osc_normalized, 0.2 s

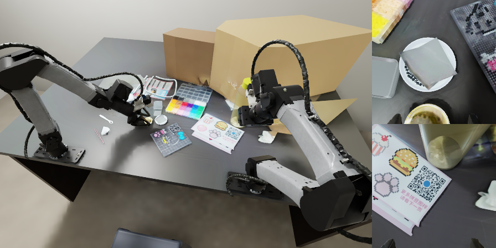R 176 -349 160, 48 10 -87, 21 -98 0, 63. L 232 84 27, 22 -68 -70, -95 -32 1, 58. Camera -326 -203 672, 65 12 -75, 18 -98 0

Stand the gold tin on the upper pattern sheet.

[0.000, -0.040, 0.014, -0.010, 0.029, -0.016, -0.34, 0.001, 0.001, -0.014, 0.000, 0.000, 0.000, -0.24]
